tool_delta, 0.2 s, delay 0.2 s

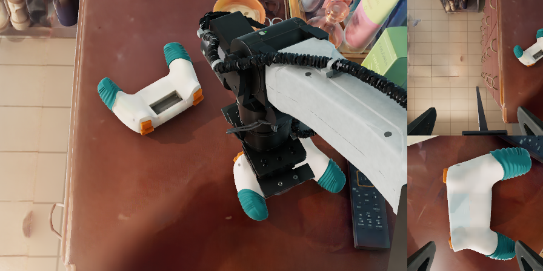R 134 620 272, 21 98 1, 37 -7 -93, 94. L -281 400 262, 0 89 46, 100 -1 3, 94. Camera 703, 6 89 44, 100 -7 0

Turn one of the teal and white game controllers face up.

R502493534504501501500
